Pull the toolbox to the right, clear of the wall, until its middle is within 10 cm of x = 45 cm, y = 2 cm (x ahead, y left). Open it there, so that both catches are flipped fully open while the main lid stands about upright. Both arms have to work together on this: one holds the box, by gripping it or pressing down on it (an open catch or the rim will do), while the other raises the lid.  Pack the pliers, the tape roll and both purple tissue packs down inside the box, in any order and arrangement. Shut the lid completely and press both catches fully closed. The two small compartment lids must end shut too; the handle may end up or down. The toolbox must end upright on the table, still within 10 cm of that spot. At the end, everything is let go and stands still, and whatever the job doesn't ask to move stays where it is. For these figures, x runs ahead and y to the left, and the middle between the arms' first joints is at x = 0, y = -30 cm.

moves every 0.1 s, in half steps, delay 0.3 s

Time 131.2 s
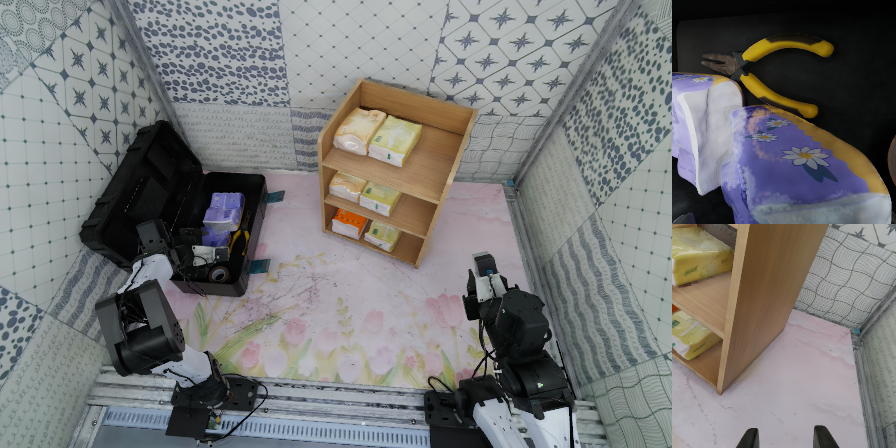C555 R571671339495535594591463519026 L410720381524575562503563422089

R396544531518436443492 L507510457458504501500
R388538534526426444495 L507506455460504501500
R380538533528416444494 L509486459468504500500
R374536529530410446500 L507470461472504500500
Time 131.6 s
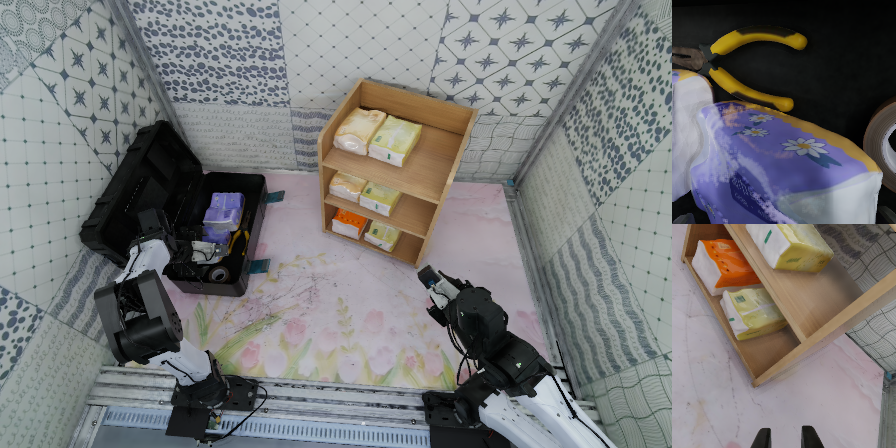C555 R554682343481542589567439543015 L410722378523586546503547412089

R370534527532406448500 L508440469482504499500
R369534525533406450500 L510418475490504499500
R371534525531412456500 L512394473508504495500
R371532523531418460500 L514372471524506494500
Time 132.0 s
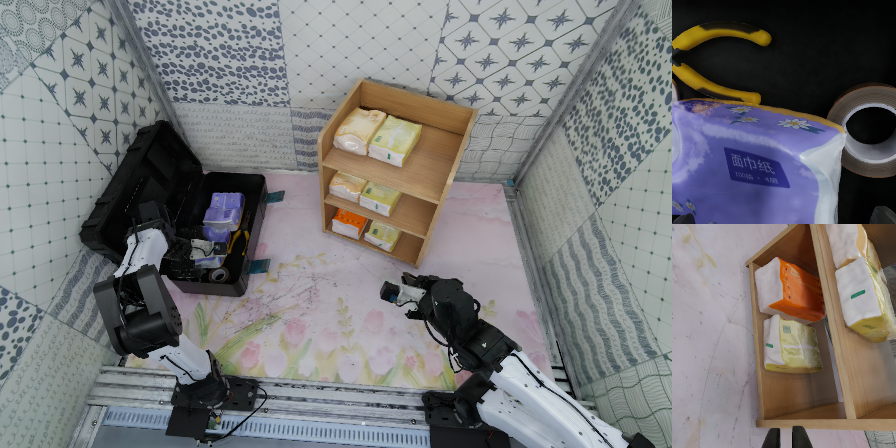C555 R537693348459545579524422557008 L409718375521591535503535406089

R369522525530428472492 L514360473535496491500
R366510527531438482492 L513356485543486487500
R366518527527450488500 L512382499537460477494
R370528529524462492500 L513404511528436470494
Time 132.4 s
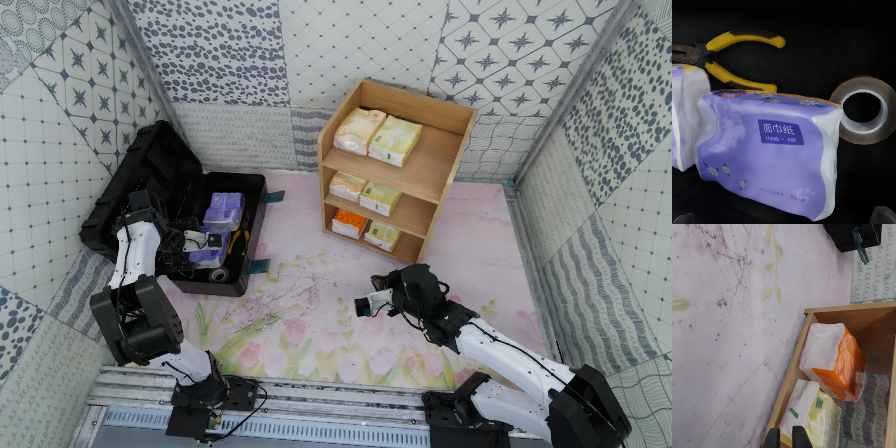C555 R520706352444555562480419555000 L409703373520589541502541409089

R372534529520470497500 L510418523521416462491
R374534533518474499500 L504428530517404461494
R380532534516478499500 L500432532515396459492
R386532534514480499500 L490432531517388459494
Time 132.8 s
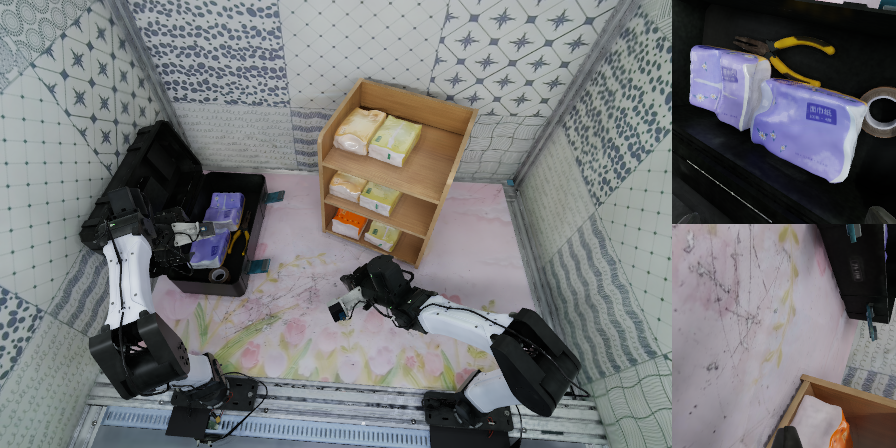C555 R500715356436556552462418542000 L410688374514580558528553420081

R411524524512484499500 L484422531519384463491
R435518517510488499500 L480412531524382464494
R464508507506492500500 L476410532524382464492
R480502503 L474422526519382463494
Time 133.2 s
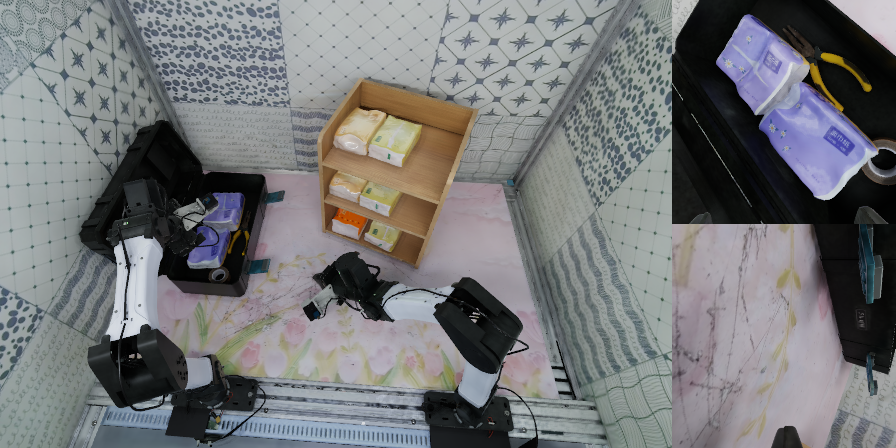C555 R482722361432555548457416534000 L412683379498579562570545445070

R488502499 L457422519514396465493
R490504497 L443410512510410467495
R490506497 L416388506508432473494
R490506497 L402376501506450477500
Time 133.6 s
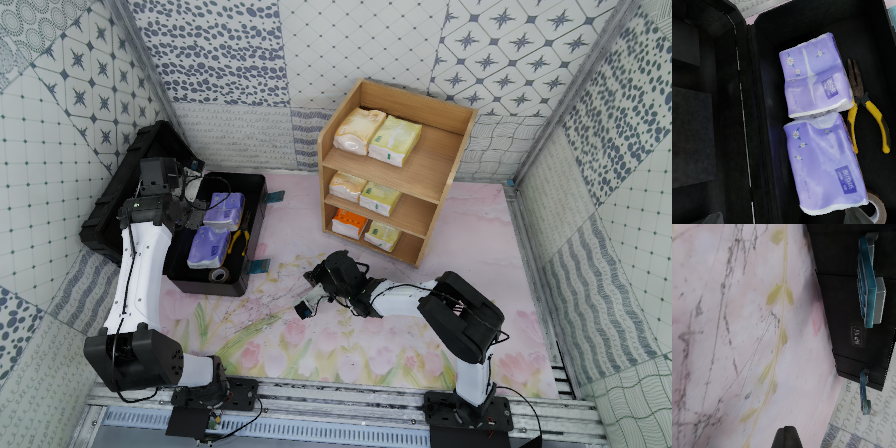C555 R479722362431554548456416531000 L411670387478575563594534492060

R490506497 L385418496501468484500
R490506497 L389468496495484486500
R490506497 L394522497489498489500
R492504497 L392536510489506491500
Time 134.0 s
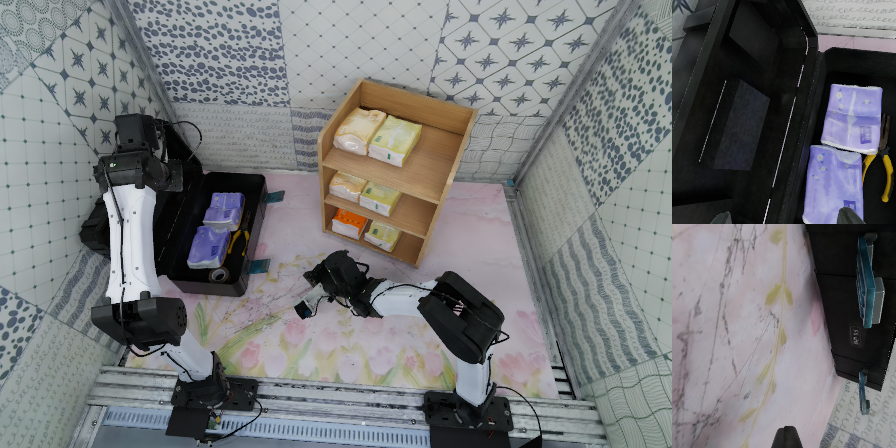C555 R479722362431554548456416531000 L394648393465571561594524525055

R494504496 L425544511496510494500
R498500498 L455542513502512498500
L488538507504514502500
L497508510515512507500
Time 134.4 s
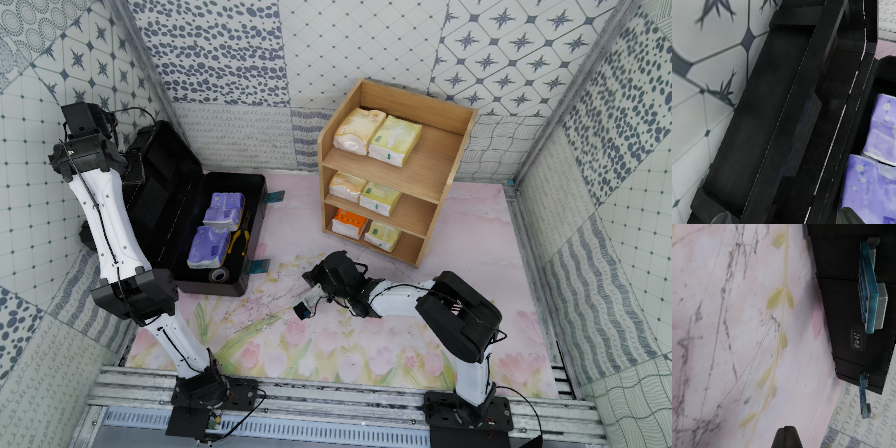C555 R478723362431554548455416530000 L374655393466577553593520531055

L499470510521510511500
L499450508523508510500
L498452506519506509500
L498460502515504507500
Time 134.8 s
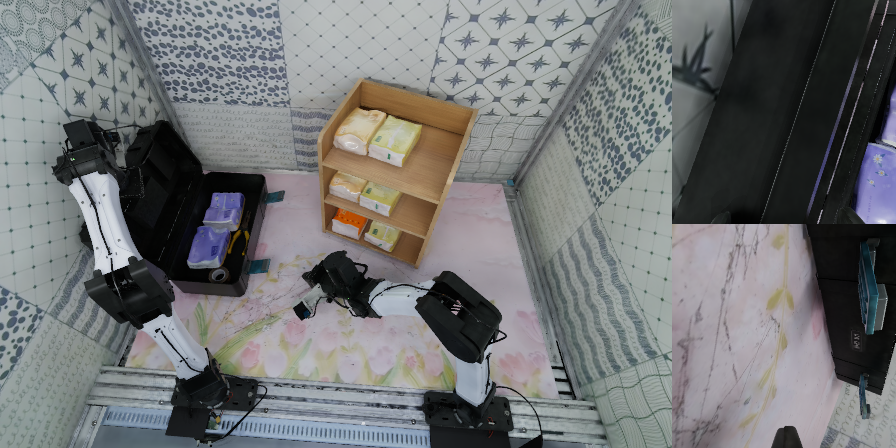C555 R478723362431554548455416530000 L373668394470582549595519526055

L498462498512504505500
L500464496512504505500
L500464496512504505500
L500464496512504505500
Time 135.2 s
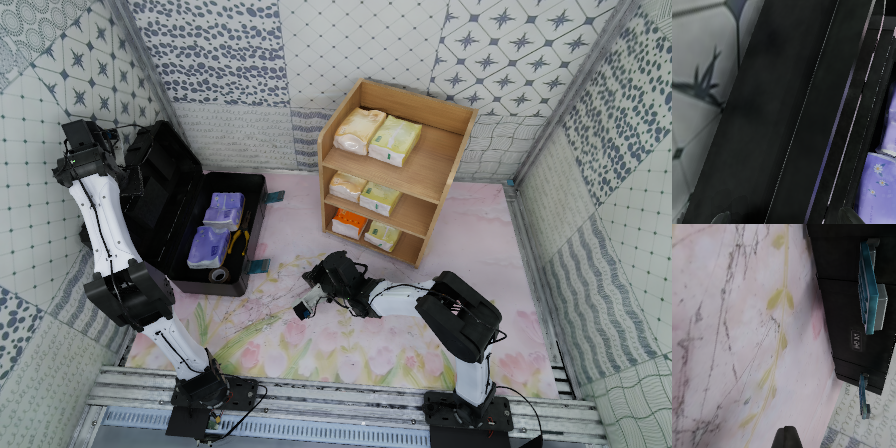C555 R478723362430554548455416530000 L372666395470580552595519526055

L500464496512504505500
L500464496512504505500
L500464496512504505500
L500464494512504505500
L500464494510504505500
L500466496510502505500
L500472498508502505500
L498474498508502505500
L500474498508502505500
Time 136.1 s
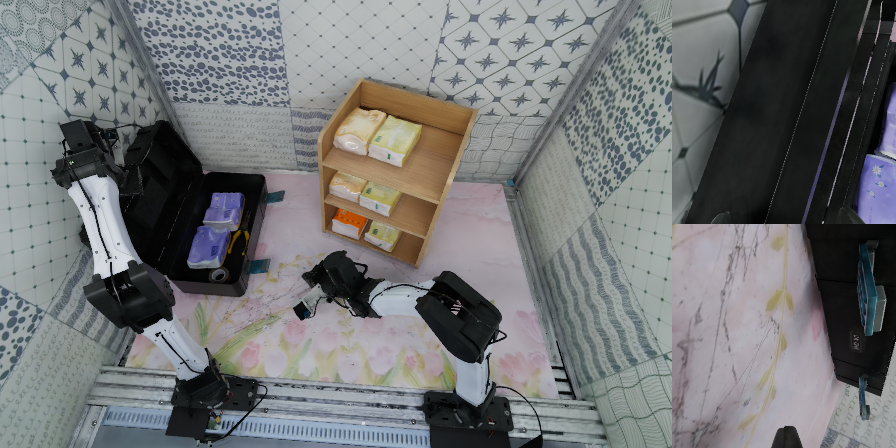C555 R478723362430554547455416530000 L373665395470579554595519526055

L500474498508502503500
L500476496506502504500
L500476496506502504500
L500476496506502504500
L500476496506502504500
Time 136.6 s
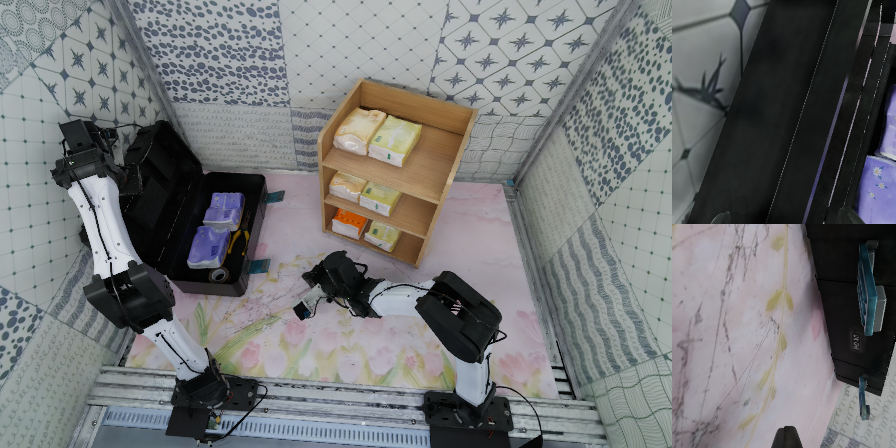C555 R478723362430554547455416530000 L372665395470578554595519526055

L500476496506502504500
L500476496506502504500
L500478498506502504500
L500482500506502504500
L498488502
L498490502
L498494502
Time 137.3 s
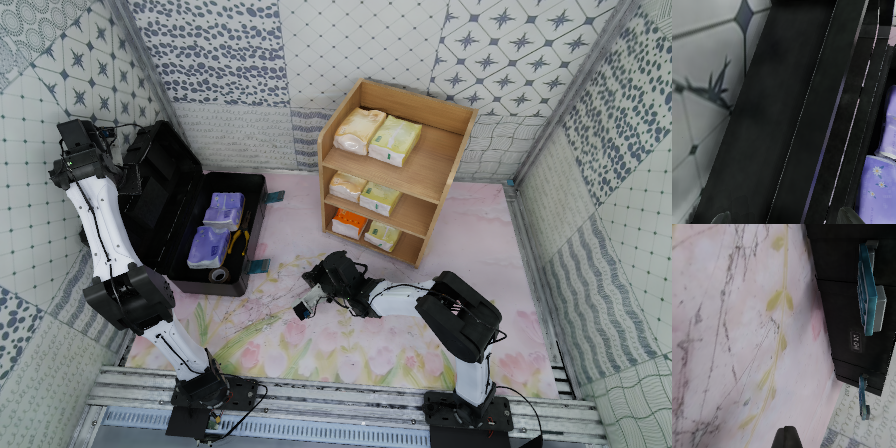C555 R478723362430554547455416530000 L373663394469577555595520525055

L498498502
hold
L502510502500500500500
L506524500498500498500
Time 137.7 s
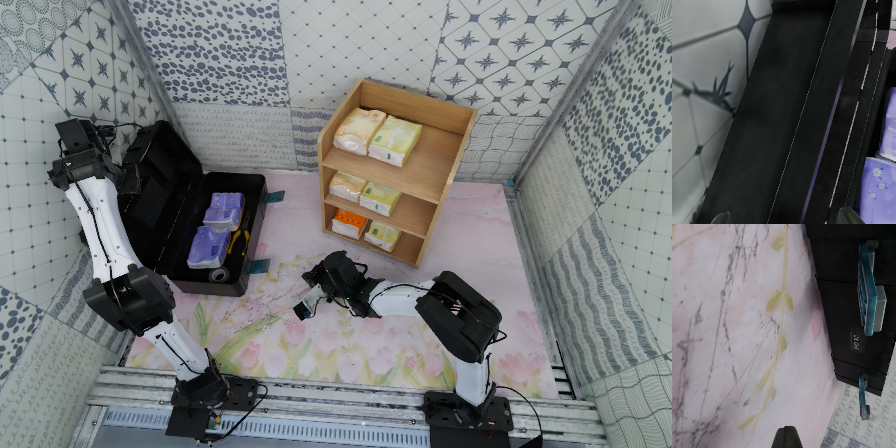C555 R478723362430554547455416530000 L373662394469576556595520525055

L510540499
L514546501496500496500
L514544505
L511536507500500498500
L528550500489502493500
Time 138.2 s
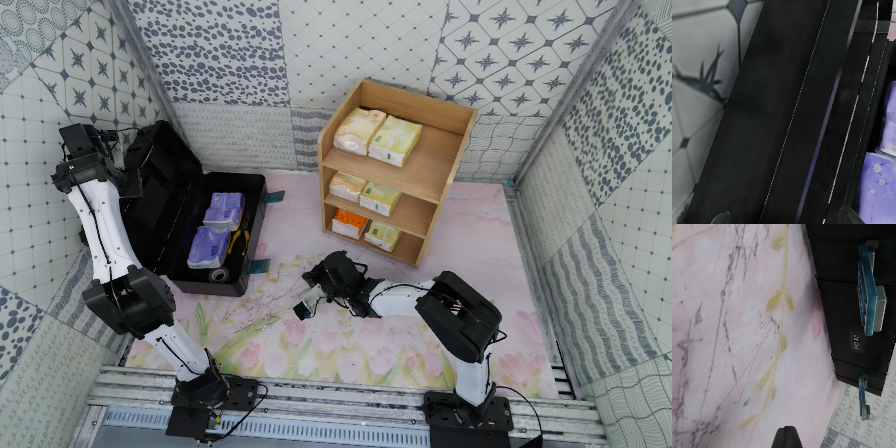C555 R478723362430554547455416530000 L373667393470578554595520524055

L546564493481504485500
L559570490475506482500
L569576481470508478500
L579572478470510478500
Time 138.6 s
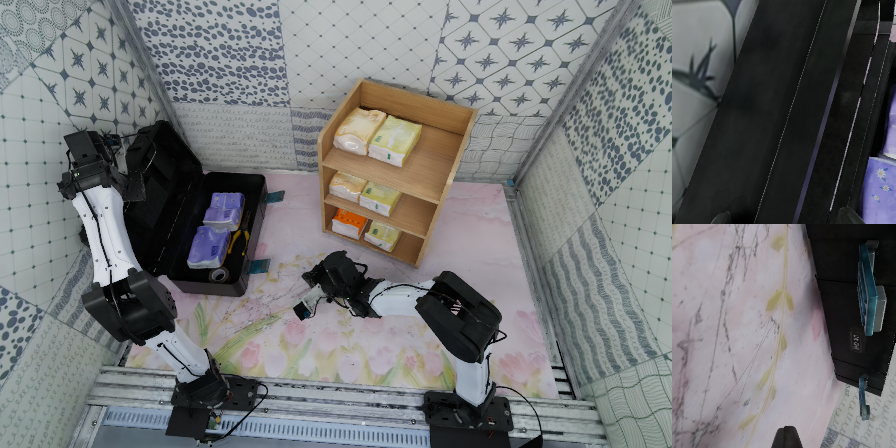C555 R478723362430554547455416530000 L374667394468575558595521525055

L591566478470512478500
L606564474471516482500
L614564472469518486500
L620568467467520490500
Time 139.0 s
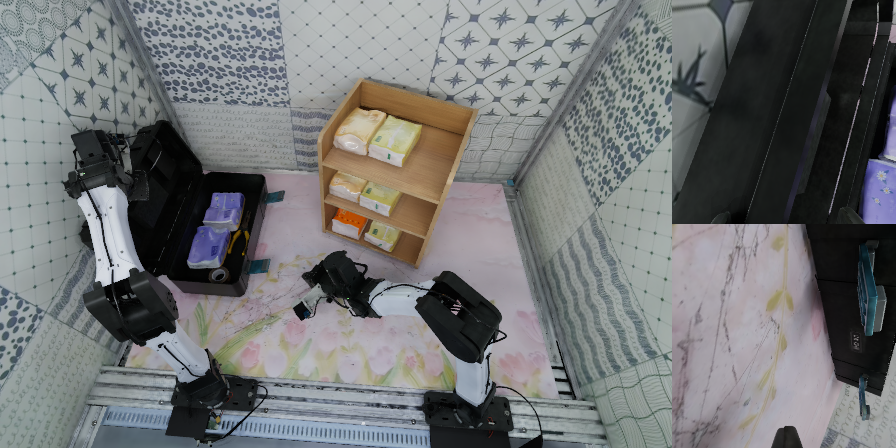C555 R478723362430554547455416530000 L376667394466575557594524524055

L616570466466520494500
L616576466466520500500
L614578464464520507500
L614580464465518511500
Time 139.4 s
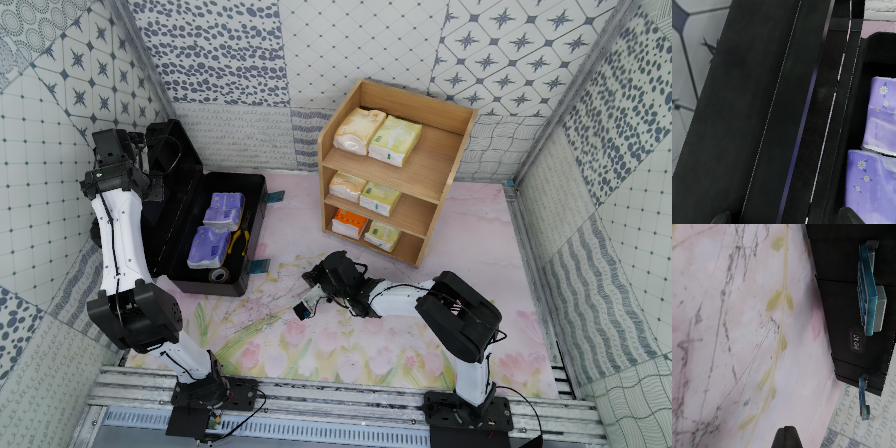C555 R478723362430554547455416530000 L388665393466573559594529517055

L610582466465516514500
L602588467467512518500
L594592467471510522500
L586596470476506526500
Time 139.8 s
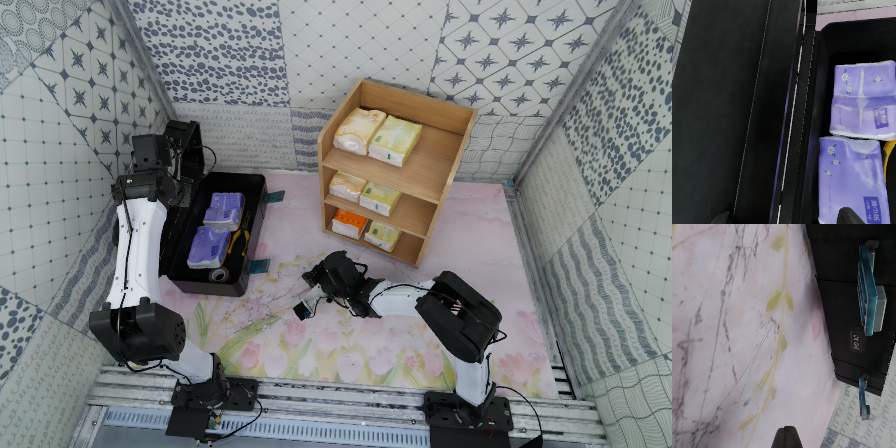C555 R478723362430554547455416530000 L406666391466573560592539505055

L576596475480502527500
L565600479484494531500
L553598484490488533500
L537594491498482532500
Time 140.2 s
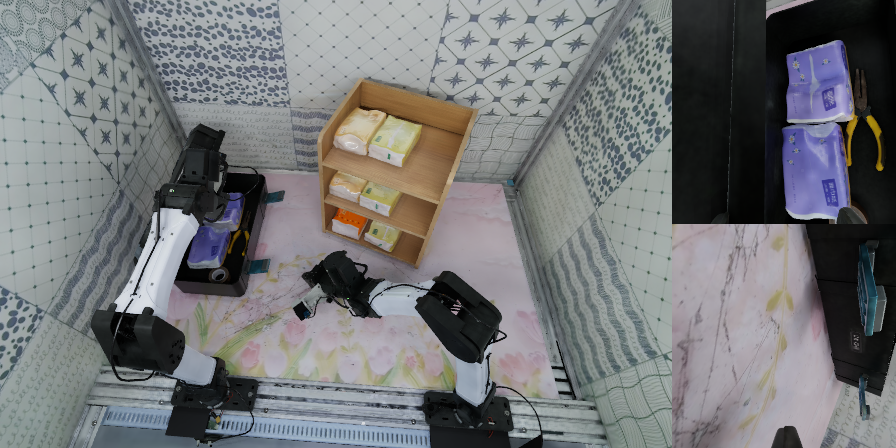C555 R478723362430554547455416530000 L425676388467573560588547490055

L528592498502480532500
L514586501506478532500
L500578502508476533500
L484568501509476535500
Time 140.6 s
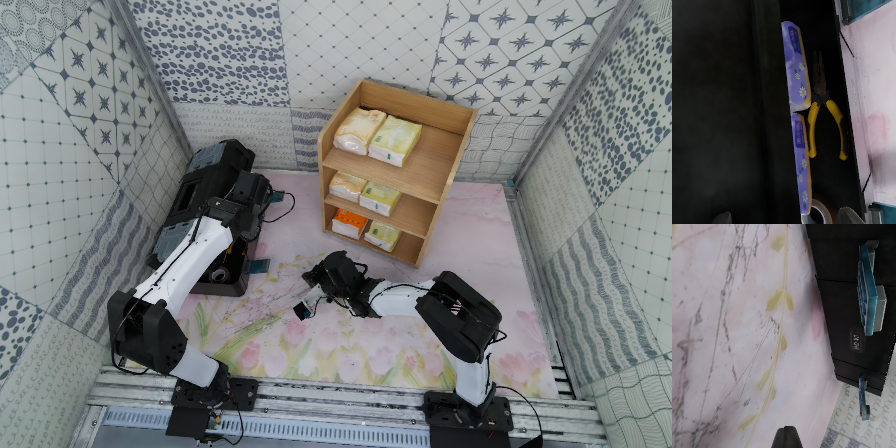C555 R478723362430554547455416530000 L439690386463573558582554484054

L486562503510480531500
L502564504510488523500
L512574501505492520500
L527576508503500508486
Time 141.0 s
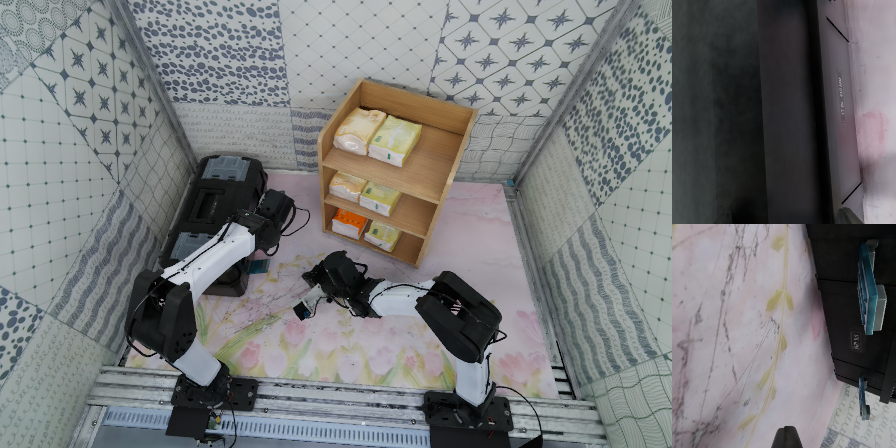C555 R478723362430554547455416530000 L440701386450566556576565491054

L543576517500508498486
L559586544501522488471
L573600571501534484478
L571624603505542490474
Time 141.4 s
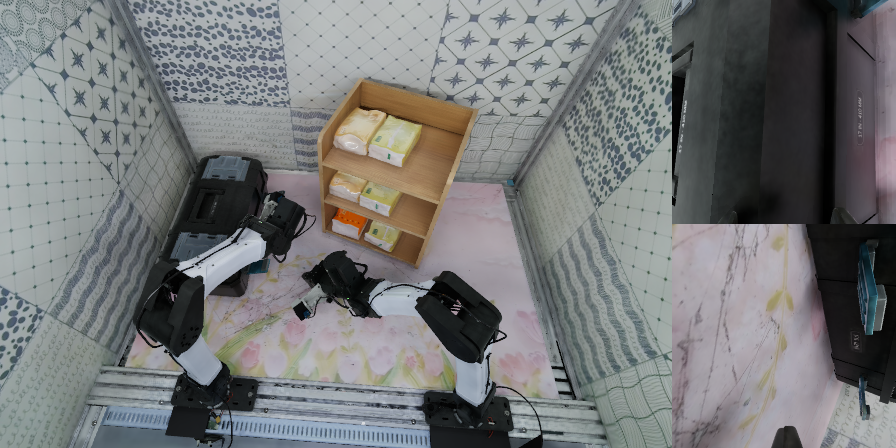C555 R478723362430554547455416530000 L441701389443554562570571503041

L557612630518542501485
L543582629530534506488
L538562616535530510500
L534542584531524510500
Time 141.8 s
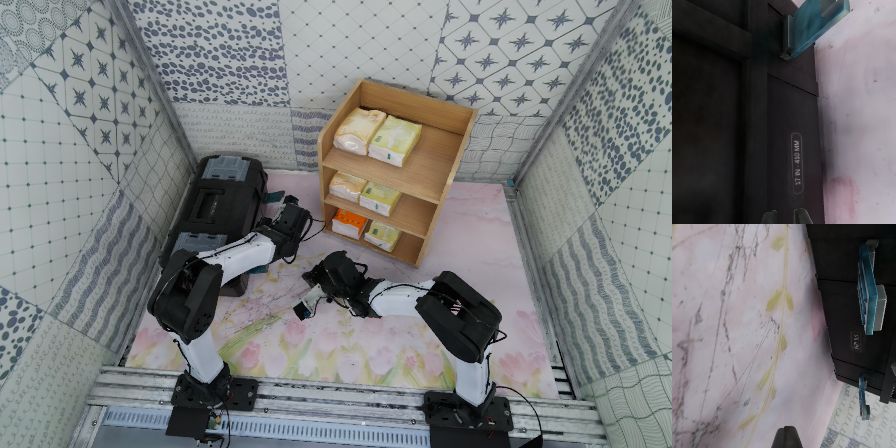C555 R478723362430554547455416530000 L451717401457556571574567491002

L526530560525518508500
L514516535516510505500
L505510518510504503500
L503512508
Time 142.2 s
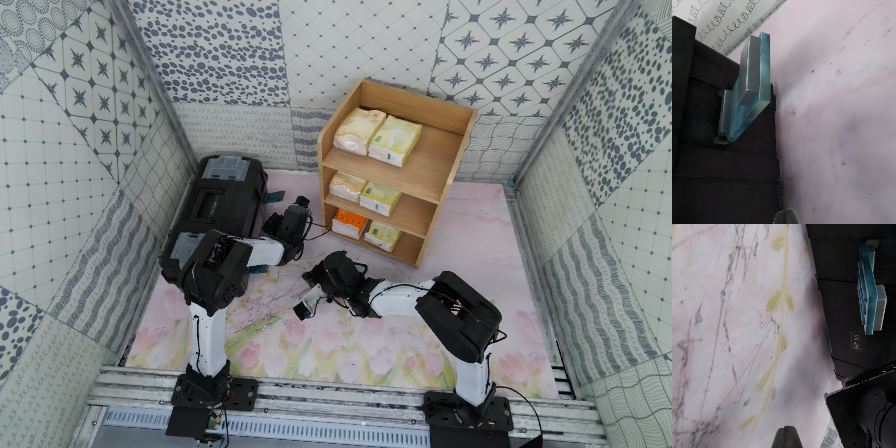C555 R478723362430554547455416530000 L456726416466545583569571491000

L500518502
L498524500
L498526498
L498528498
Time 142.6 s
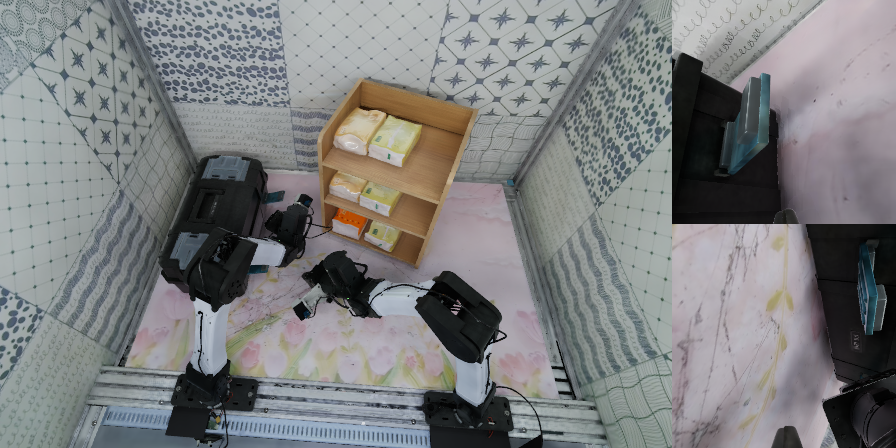C555 R478723362430554547455416530000 L457724418467540586569572493000

L498528496
L498528496
L498528496
L498528496
L498528496
L498528496
L498528496
L498526496
L498518496
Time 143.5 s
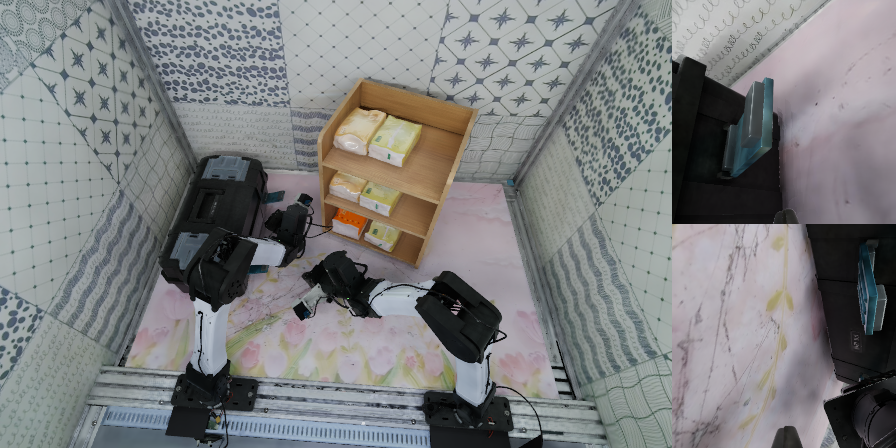C555 R478723362430554547455416530000 L457724419467539586569572493000

L498506498
hold
hold
L498500498
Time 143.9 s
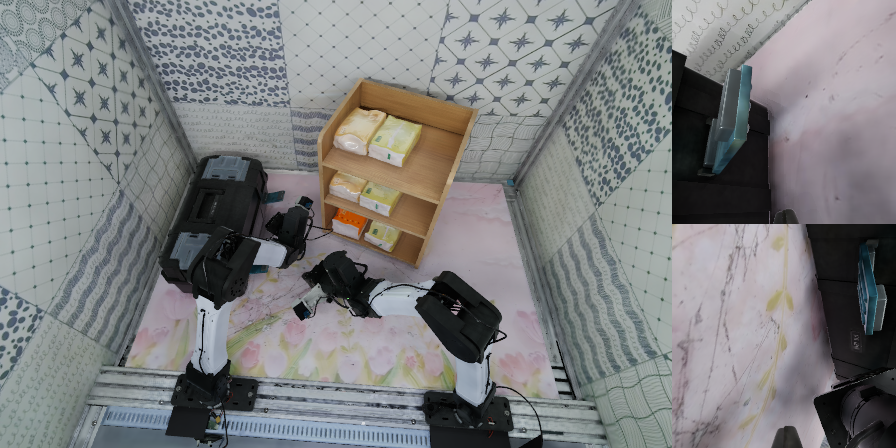C555 R478723362430554547455416530000 L457727418467541585568572492000

L496502498
L496502498
L498502498
L498502498
L498502496
L501502518
L503504540
L509502572500502500500
L510500591
L509494570
L507492540494504502500
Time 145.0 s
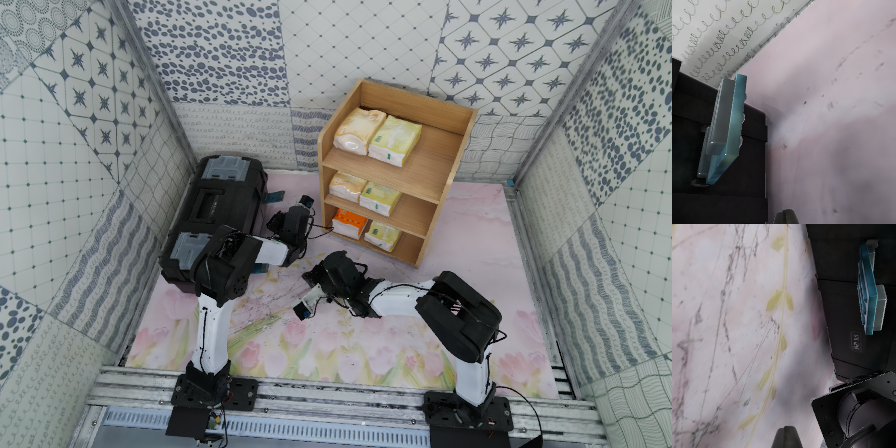C555 R478723362430554547455416530000 L458728423466540585569572494000

L493470515492498497514
L483446511491492489509
L479444512486486477519
L473436510486482469512
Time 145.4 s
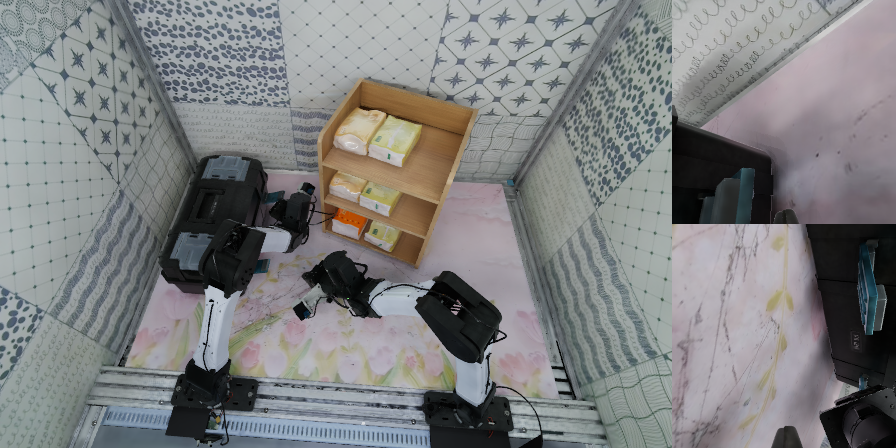C555 R478723362430554547455416530000 L458727432466539585569573494002

L468434506483478461523
L460438501481474457516
L456444495477474452524
L455456489472474450517
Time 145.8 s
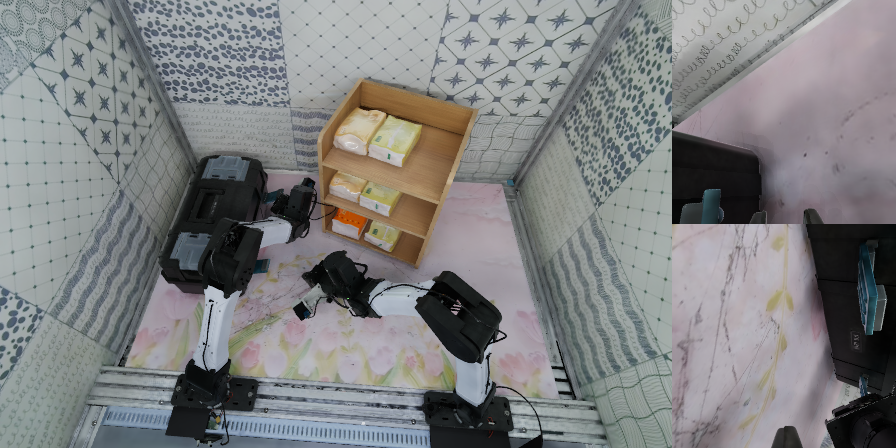C555 R478723362430554547455416530000 L459727433468550580574566489025

L459462485470476448523
L465462484470478448515
L467468486479482459509
L465478486484486473500
